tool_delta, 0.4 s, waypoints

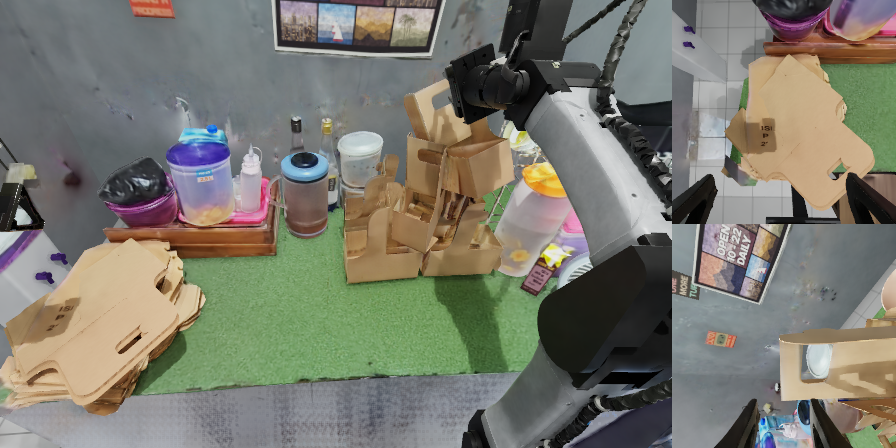R 214 187 590, -15 29 94, 42 88 -21, 39. L -449 305 322, -6 87 48, 100 2 9, 93. Camera 629, 3 67 74, 100 -4 0

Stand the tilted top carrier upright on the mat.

R506504560500502498501
